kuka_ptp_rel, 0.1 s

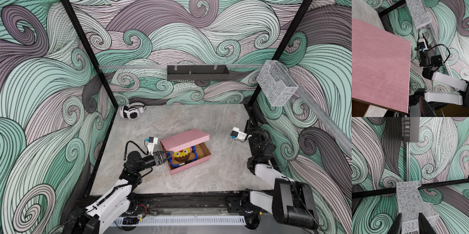R joints -10 69 18 64 -9 -89, 358 -341 275, 97 -2 23, -23 2 97, 20. L joints -21 48 11 37 45 -64, 202 91 214, 38 -92 -1, -39 -17 91, 25. Camera -128 62 890, 65 0 -76, -1 -100 -1

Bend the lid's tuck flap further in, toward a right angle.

R: GRIP(20.2)
L: PTP_REL {A1 -0.03, A2 -0.04, A3 0.06, A4 -0.04, A5 -0.04, A6 0.01}
L: GRIP(24.0)
